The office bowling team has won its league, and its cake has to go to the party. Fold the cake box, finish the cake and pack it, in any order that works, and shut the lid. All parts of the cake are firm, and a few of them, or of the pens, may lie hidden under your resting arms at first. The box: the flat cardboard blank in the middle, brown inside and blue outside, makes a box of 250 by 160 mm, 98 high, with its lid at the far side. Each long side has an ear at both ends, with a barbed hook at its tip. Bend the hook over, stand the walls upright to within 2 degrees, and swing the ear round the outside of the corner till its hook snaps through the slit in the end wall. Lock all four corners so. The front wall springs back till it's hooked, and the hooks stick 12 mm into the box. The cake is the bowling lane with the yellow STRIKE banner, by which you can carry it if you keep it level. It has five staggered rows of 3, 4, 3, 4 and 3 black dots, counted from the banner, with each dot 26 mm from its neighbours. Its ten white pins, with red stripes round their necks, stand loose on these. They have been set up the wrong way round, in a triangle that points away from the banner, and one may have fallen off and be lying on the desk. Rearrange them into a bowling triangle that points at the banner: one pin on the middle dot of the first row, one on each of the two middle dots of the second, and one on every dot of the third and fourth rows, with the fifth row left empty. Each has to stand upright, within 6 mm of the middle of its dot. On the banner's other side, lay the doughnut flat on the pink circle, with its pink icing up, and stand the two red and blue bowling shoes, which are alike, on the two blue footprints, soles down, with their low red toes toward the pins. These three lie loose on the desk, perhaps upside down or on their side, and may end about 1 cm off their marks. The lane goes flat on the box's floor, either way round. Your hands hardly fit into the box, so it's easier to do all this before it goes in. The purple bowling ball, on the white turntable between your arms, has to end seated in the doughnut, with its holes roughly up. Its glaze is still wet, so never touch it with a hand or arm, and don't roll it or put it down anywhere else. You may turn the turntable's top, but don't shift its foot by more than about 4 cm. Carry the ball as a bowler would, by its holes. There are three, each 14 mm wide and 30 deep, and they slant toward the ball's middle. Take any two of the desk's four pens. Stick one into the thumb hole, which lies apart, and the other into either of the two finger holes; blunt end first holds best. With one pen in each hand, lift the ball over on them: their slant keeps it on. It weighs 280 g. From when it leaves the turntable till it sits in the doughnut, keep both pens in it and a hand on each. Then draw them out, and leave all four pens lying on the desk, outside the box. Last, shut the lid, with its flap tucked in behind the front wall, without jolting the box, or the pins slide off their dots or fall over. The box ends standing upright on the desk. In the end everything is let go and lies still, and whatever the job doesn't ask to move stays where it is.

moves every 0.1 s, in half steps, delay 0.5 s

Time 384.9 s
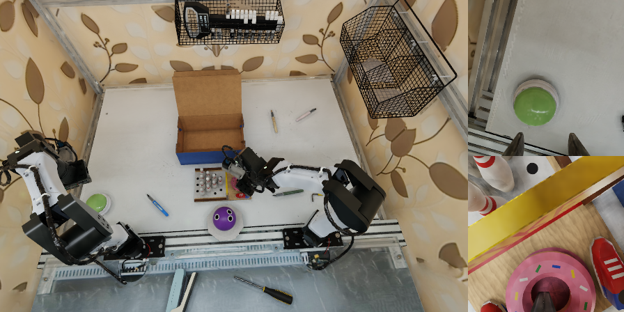C561 R502717342464591521551500586000 L372688331493599516592500540038

R533498518505478512500
R521498513507478513500
R505500510507480513500
R493502510507484513500
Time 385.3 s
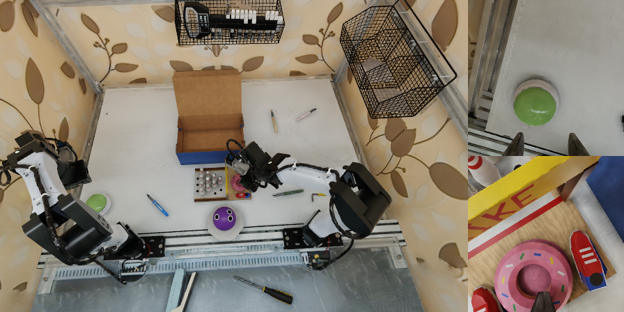C561 R506713346463590522551499586000 L372688331493599516592500540038

R489506509507486513500
R489502511505490510500
R489504511503492508500
R487508511503494508500
